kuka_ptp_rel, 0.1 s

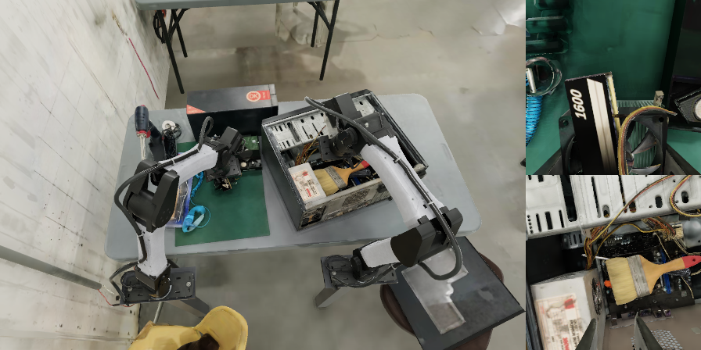R joints 20 80 87 -74 6 13, 293 -222 249, 42 4 -91, 10 -99 0, 28. L joints -33 115 80 -44 -11 -41, 367 112 39, 29 6 -96, 17 -99 -1, 75. Camera -187 -2 979, 50 -3 -87, -7 -100 -1

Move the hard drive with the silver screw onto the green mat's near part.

R: GRIP(28.2)
L: GRIP(68.1)
